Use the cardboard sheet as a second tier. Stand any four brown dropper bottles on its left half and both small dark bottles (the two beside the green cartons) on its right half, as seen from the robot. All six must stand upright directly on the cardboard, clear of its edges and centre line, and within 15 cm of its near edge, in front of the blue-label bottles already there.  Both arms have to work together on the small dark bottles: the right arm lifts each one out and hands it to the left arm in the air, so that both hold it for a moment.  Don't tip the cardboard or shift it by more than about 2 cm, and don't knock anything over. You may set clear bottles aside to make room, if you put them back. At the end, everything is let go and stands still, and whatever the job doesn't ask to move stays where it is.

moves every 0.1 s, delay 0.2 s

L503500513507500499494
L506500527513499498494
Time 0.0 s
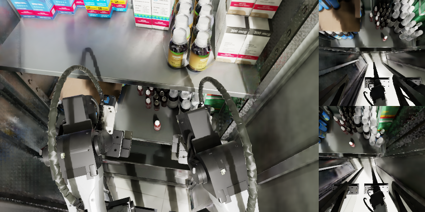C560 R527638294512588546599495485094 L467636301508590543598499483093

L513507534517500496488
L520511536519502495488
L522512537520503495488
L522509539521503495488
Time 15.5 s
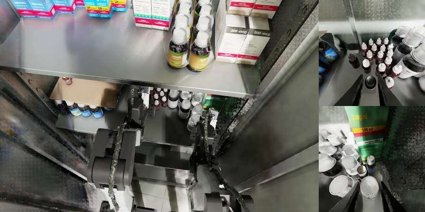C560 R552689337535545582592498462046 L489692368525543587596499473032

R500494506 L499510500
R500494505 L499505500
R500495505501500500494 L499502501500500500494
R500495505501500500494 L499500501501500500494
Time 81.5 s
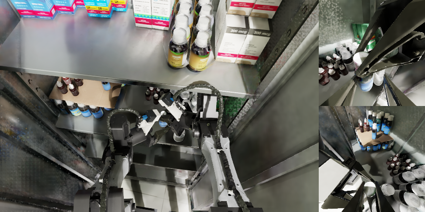C560 R503661332428548549555498583023 L506672329585522548549498413055

L498501508501496501488
L498501507501497501488
L499501504501499500488
L499500502501499500488
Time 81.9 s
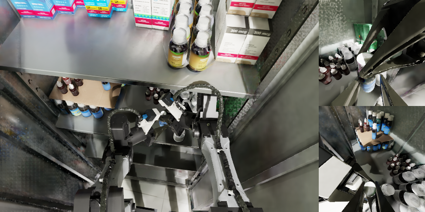C560 R503661332428548549555498583023 L505672330584522550552499414039

L500499500500500500488
L501499499500501500488
L501499499500501500488
L501499499500501500494
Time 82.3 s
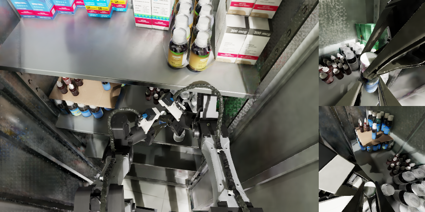C560 R503661332428548550556498583023 L505672331583522552553500415029

L501500499500501500494
L501499499500501500494
L500499499500501500504
hold
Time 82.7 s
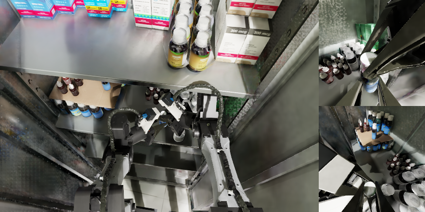C560 R503661332428548550556498583023 L505672331583522552553500415029

hold
hold
hold
hold
L501498499
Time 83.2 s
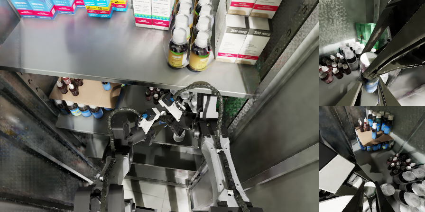C560 R503662332428549549556498583023 L505673331583523551553499415029

hold
hold
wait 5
R500499501500500500522
R500499501500500500522
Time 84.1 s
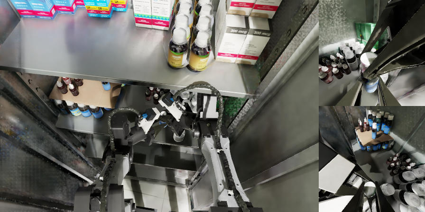C560 R503662332428549549556498583023 L505673331583523551553499415029

R500499500500500500514
L499501502
L498501503
L498501503
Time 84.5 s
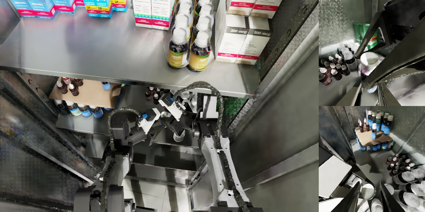C560 R503661333428548550556497583043 L505672331584522550551499414029

R508497496499502500500 L494502505
R517494493498504499500 L489502507500500501500
R522495494498511499506 L481502513500498501500
R525498497498517499506 L475503519499496501500
R524506497497524498510 L462506529497487501500
